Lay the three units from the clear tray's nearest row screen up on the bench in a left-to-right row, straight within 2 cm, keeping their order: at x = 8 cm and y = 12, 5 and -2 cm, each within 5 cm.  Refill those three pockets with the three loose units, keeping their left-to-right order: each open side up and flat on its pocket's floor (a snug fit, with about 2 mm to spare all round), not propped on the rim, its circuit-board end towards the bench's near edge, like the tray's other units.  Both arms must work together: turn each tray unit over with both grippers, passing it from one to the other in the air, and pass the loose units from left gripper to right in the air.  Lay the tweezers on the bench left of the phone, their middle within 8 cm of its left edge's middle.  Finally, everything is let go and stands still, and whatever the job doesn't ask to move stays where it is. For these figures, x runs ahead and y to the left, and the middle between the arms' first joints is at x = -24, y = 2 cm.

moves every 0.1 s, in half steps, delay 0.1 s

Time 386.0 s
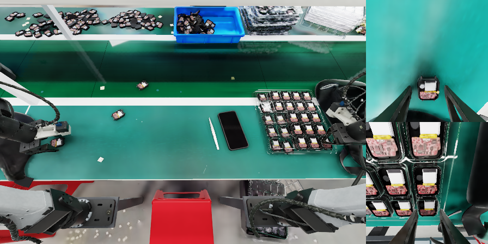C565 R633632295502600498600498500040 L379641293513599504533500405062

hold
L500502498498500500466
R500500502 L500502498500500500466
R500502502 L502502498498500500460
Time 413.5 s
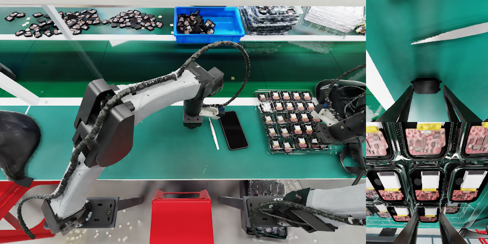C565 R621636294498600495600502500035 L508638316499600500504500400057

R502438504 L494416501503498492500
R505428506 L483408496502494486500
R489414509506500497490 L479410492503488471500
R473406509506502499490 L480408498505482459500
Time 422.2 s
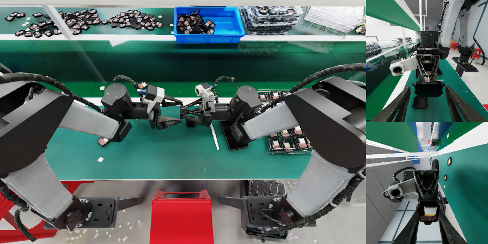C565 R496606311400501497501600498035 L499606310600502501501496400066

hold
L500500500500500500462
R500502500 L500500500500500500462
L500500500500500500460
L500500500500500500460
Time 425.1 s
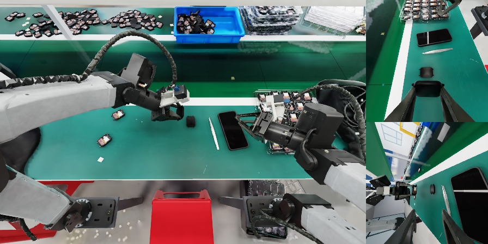C565 R545610307430544556553585501047 L498618315571570503503502400044

R595516483487514443500 L471558489491498561490
R594514477483510444500 L471552489491498559490
R592514473481504444500 L469548490493498559490
R591512471480500446500 L467548490493498559490
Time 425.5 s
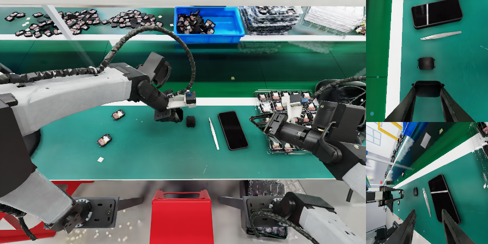C565 R560613307449563559573568490047 L496625315550587503503501400044

R589512472476496446500 L467546490493498561490
R589512470472494449500 L467546490491496561490
R589508470470488451500 L465542490491496557490
R591506469468486451500 L462540486490494555490
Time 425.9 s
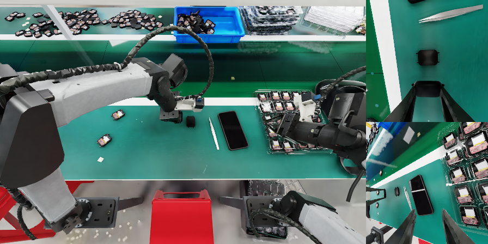C565 R574615304467580550587546484047 L495630317525597503501503400044

R591506467465482456500 L460532484491494547490
R589504468463480458500 L464526484493494541490
R589502466459476462500 L470518483493494529490
R587500466458474467500 L474512485492494521490
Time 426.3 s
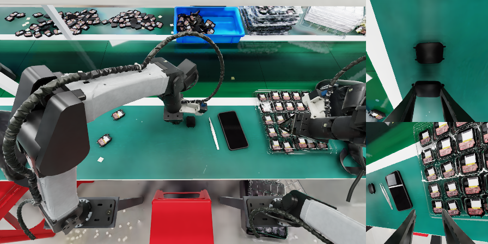C565 R588618302482592534596524484047 L493634317506600503501503400044

R586506464456474469500 L480510484491494513490
R584512462456474471500 L484510486493496509490
R556508465467480480500 L486510485493496507490
R545514471474484485500 L488510485493496507490
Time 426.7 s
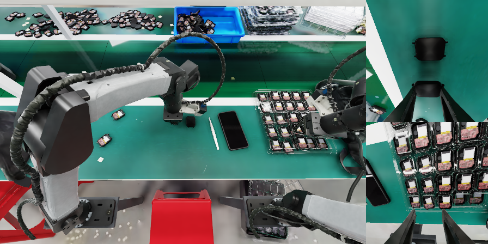C565 R601621300494599513599508492047 L491634317501600503502503400044

R535518476481486488500 L488510485493496507490
R536522480483490490500 L493508489494498505490
R535518486487492491500 L497504492
R525508491491494493500
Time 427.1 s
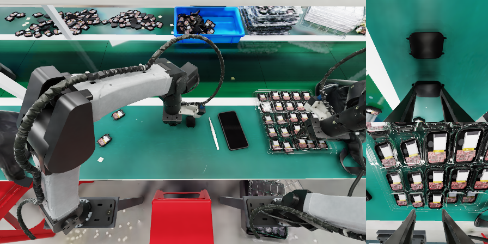C565 R607626297498600502600502498047 L490635315499600501504501400044

R517506494495496494500
R511506495
R509508493
R507514489
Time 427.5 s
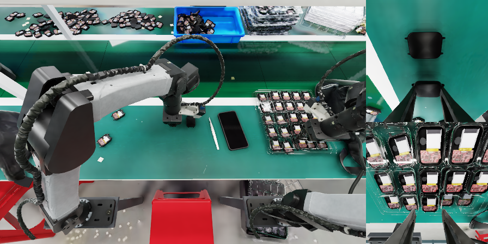C565 R609629297501600501600499501047 L490636315498600500503500400044

R502516486
R503516488
R503512488
R501506488
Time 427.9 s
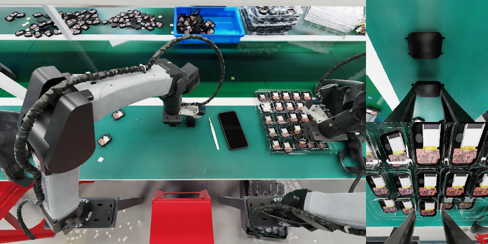C565 R610631297501600501600499501047 L490636315498600500503500400044

R499502488
R499500488
R498498486
R496498486494502501500
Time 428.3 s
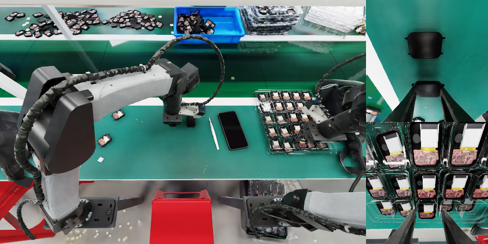C565 R611632297502600502600498501047 L490636315498600500503500400044

R496498484494502501500
R496498486494502501500
R497498488
R497498492
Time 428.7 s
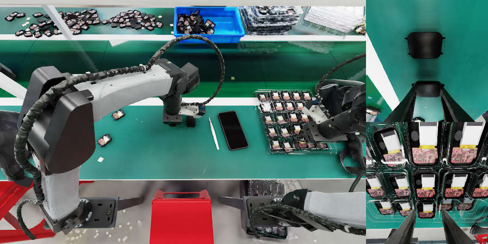C565 R611632296502600501600498501047 L490636315498600500503500400044

R498498496
hold
hold
hold
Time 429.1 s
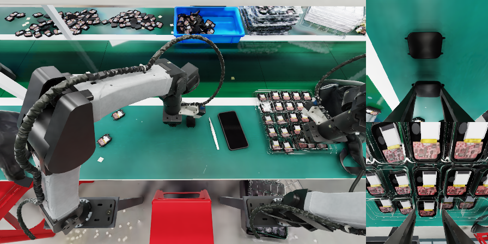C565 R611632295502600499600498501047 L490636315498600500503500400044

hold
R500500502 L498510500
R498504500500500502500 L498516500
R498504500 L498518500
R498508498498500502500 L498518502
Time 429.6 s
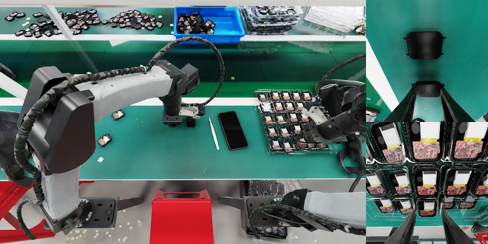C565 R610632295502600499600498501047 L490637315498600500503500400044

R496510498 L500520502
R496512496494500505500 L498522500
R496516496494500505500 L498522498
R496518496494500505500 L498520500
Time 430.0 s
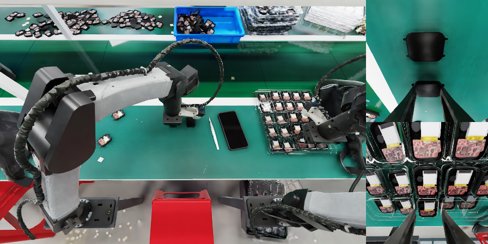C565 R610633295501600499600499500047 L490638315499600501503501400044

R496516498494500505500 L496518498
R498512498 L496518498
R498510498 L496516498
R498508500 L496514498
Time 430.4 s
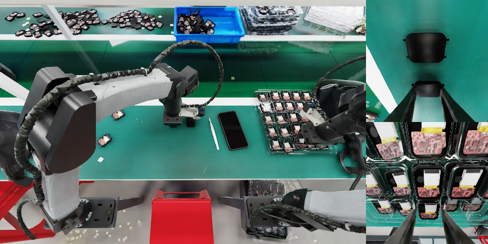C565 R610634294500600496600500500047 L490638315499600502503502400044

R498506500 L496514498
R498506500 L498512498
R500506502 L498508498
R500504502
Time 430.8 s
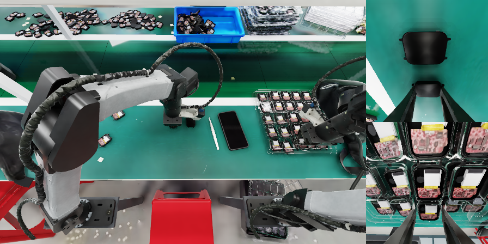C565 R610635294499600495600501500047 L490640315499600501503501400044

hold
R500498504
R500498504
R500498504
R500498504
R500498504
R500498504
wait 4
R502498502500500500480 L500500500500500500514
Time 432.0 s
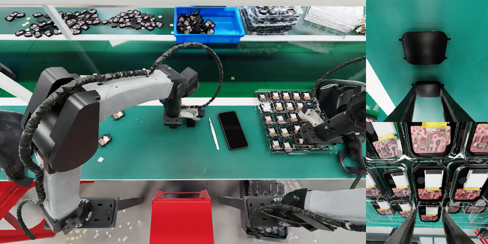C565 R609636294499600495600501500047 L490640315499600501503501400044

R502498502500500500480 L500500500500500500514
R500498502500500500461 L500494500500500500513
R500500498498500500465 L500484502
R500496498498500500466 L500476502
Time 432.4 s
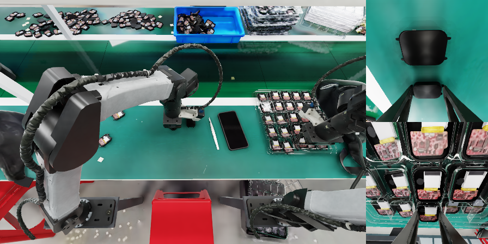C565 R610635295499600495600501500035 L490641315498600500503500400057

R500492498498500500466 L500468502
R498486498 L502456502
R498480496 L502446502
R498472496 L505430506
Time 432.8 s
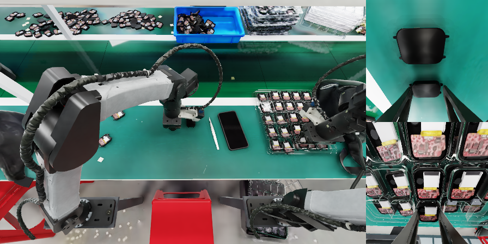C565 R610634295499600495600501500035 L489640314497600499503499400057

R499464494 L505418507
R497454494 L504404504505496489500
R497444494 L504390500506494483500
R479430494502502500490 L504392498508486469500
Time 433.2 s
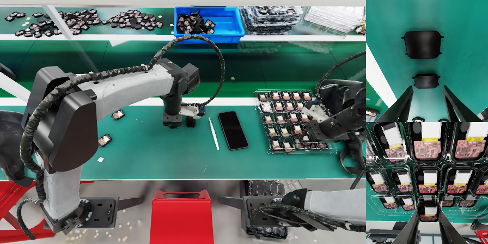C565 R610631295498600494600502500035 L490636315497600498503498400057

R463420494502502502490 L504396504511478456500
R463440492 L502420504510480463500
R445450496509506509490 L509440509510480463500
R429460496516514512490 L517452512512482460500
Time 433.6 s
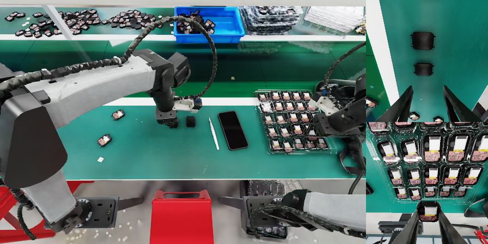C565 R607620297499600498600501500035 L488626313511599500510499400057

R421460499520514514490 L517454508512482460500
R410470502526518519490 L518444514515478452509
R406484505531524525490 L522434520518476444510
R428496502523520522490 L525438523517480454505
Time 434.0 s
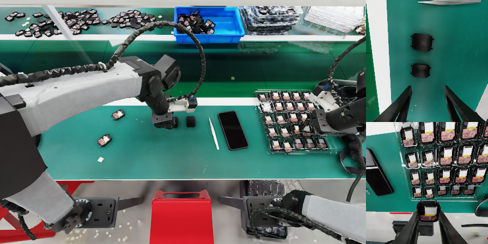C565 R597614298493599509600507495035 L487627311524597501518496402064

R427496512529520523490 L527436525518482450500
R424494523535522524490 L531436527518482444500
R436498517529516521490 L522442520515486454500
R432492522531516525490 L523434526516486450500
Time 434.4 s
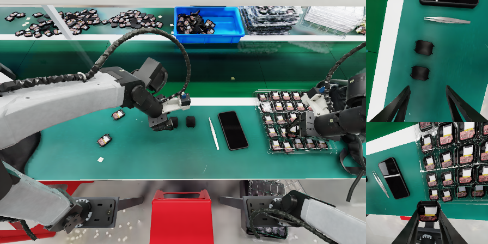C565 R585613297484596522597519488035 L488626310541591505526494404066

R427492529534518530490 L529428529520486443500
R436498521527514525490 L523434522517488452500
R430492524528512531490 L523428524518490448500
R425486533530512537490 L529422527522492443500
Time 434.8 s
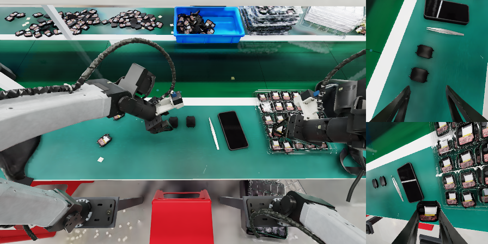C565 R575613299475590535594532485035 L488625310556582510531490405066

R436490525526508531490 L523428522521494451500
R431486526526506535490 L523424524520496447500
R423482531529506541490 L525418527523498441500
R436486525524504533490 L521422524522498449500
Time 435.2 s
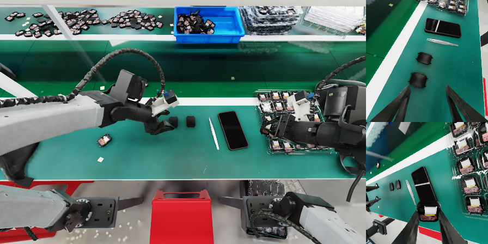C565 R565612301463582544587547485035 L489624310570570514532486406066

R431484526522502538490 L521420522522502447500
R425476533523500544490 L523410524528504442500
R435480526520498536490 L519416522525504451500
R429476526521496540490 L516420518526508449500
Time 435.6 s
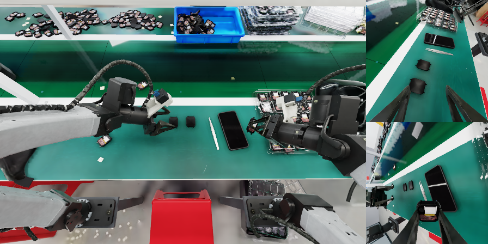C565 R554613302450572548577563487035 L490621310583554517531482406066

R421470531523494544490 L518418518528514446500
R435474526520494536490 L512432515523512455500
R430474524517490540490 L509434511525516455500
R423468529517488544490 L511426507531520450500
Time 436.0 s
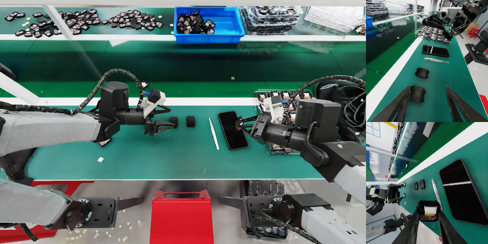C565 R544613304437560549565576491035 L491618310592536516524481405066

R406470527514480551490 L507428505532524450500
R400468524512476553490 L504428502533526452500
R400456526514472555490 L504422502535526458500
R398448524516470554490 L504424500536522464500
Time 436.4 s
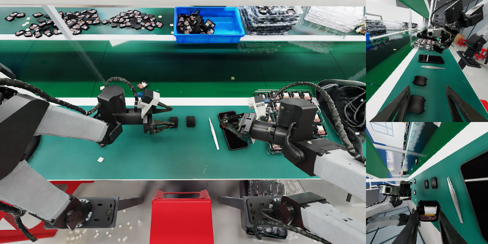C565 R531614307422546541548588493035 L491616311598516509512483402066

R398444522514466553490 L502432502531516474500
R399440518514462551490 L503438506526510481500
R404432521513462547490 L501444512523504487500
R412430518515464545490 L502454514517502490500
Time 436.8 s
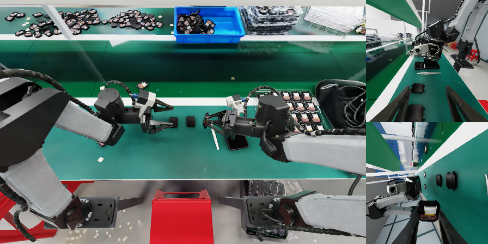C565 R516616309408530526529596492035 L492611309600505502503489401066

R431436510516470536490 L500462516513500492500
R444448502514472531490 L500466516513498494500
R456454499511476525490 L500472514511498495500
R460460499510478521490 L501482508506498497500
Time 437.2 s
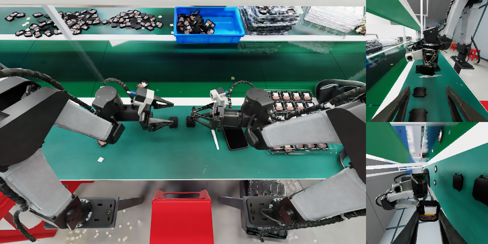C565 R506611312402515512514599494035 L492608310600502502502494400066

R465466496510482519490 L500486504
R473472493510486515490 L500490504
R477476493508488513490 L500492502
R479476494510488513490 L500492502
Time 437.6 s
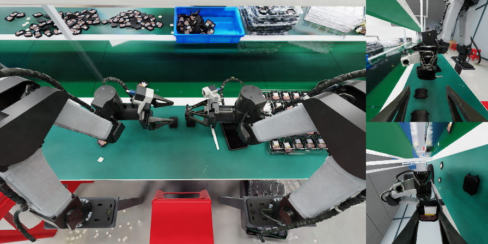C565 R501610312400508504508600494035 L492607310600501502502495400066

R477476497510488513490 L500492502
R477478497509490511490 L500496502
R481480494509492511490
R487480493509494509490
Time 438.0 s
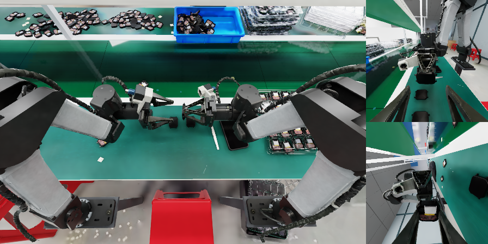C565 R498609313400504499504600493035 L492606310600501502502496400066

R493484495509496507490
R495484494511498505490
R496484496511498505490
R496486496511500505490
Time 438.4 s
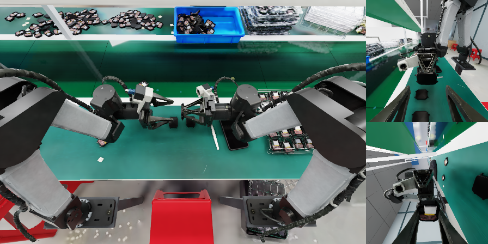C565 R497608312400503498503600493035 L492606311600501502502496400066

R496486496511500505490
R496490496506500503490
R498496500
hold
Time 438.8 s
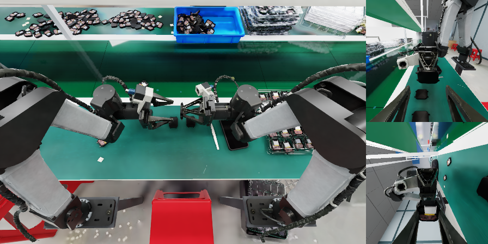C565 R497606312400501497501600497035 L492606311600501503503495400066

hold
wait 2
L512498499500502500500
L522498497502504500500
L524496499
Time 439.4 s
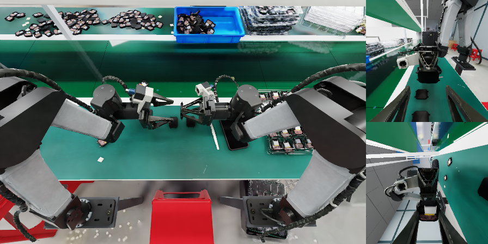C565 R497606312400501497501600498035 L492606311600501503503496400066

L526500497
L522504497
L522506497
L520506500
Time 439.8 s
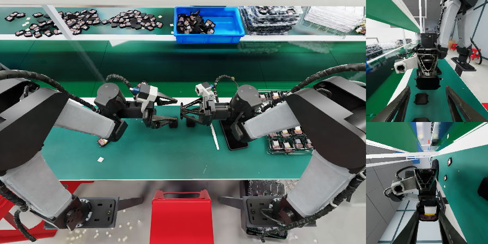C565 R497606312400501497501600498035 L496605311600500501501497400066

L518508500
L518510500
L516510500
L514512500
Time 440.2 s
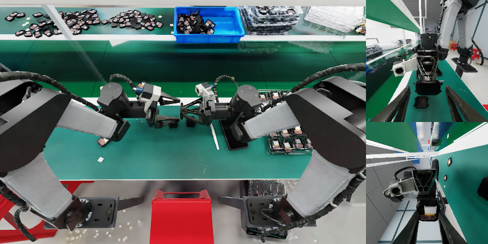C565 R497606312400501497501600498035 L498604311600500501501497400066

L508512501
L506514499
L506514497
L506514497
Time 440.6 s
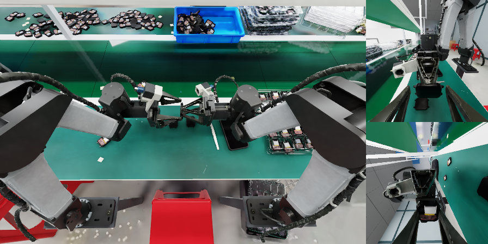C565 R497606312400501497501600497035 L499604311600500501501497400066

L504514498
L504514498
L502512500
L502506500
hold
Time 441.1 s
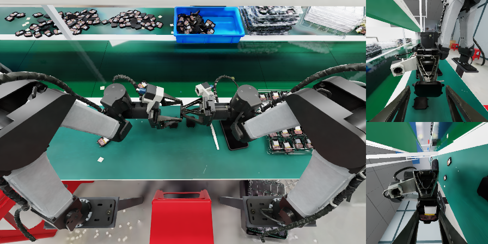C565 R497606312400501497501600497035 L499606311600501501501496400066

hold
hold
L500500500500500500461
R500502500 L500500500500500500461
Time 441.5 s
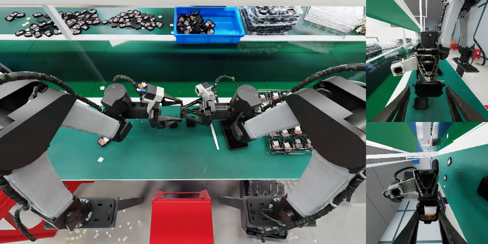C565 R497606312400501497501600497035 L499606311600501501501496400066

L500500500500500500460
L500500500500500500460
L500498500500500500460
L500498500500500500460
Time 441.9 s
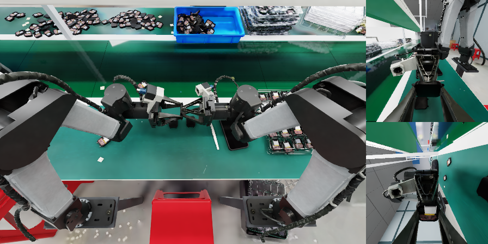C565 R497607312400501497501600497035 L499606311600501501501496400045

R502500500500500500514
R502500500500500500514
R510500501500500500513
R518500500
